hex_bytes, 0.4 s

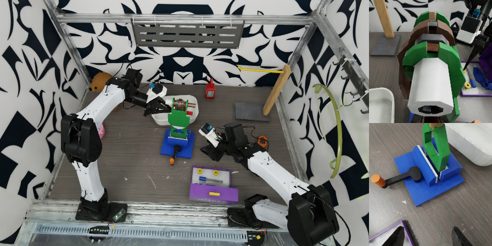R 93 784 421, -59 68 44, 60 1 80, 50. L -64 673 529, 92 37 -14, -15 0 -99, 12. Camera 925, 0 82 57, 100 0 0

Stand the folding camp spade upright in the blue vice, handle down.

80080080080080080073C77F80981880183B81DFFF
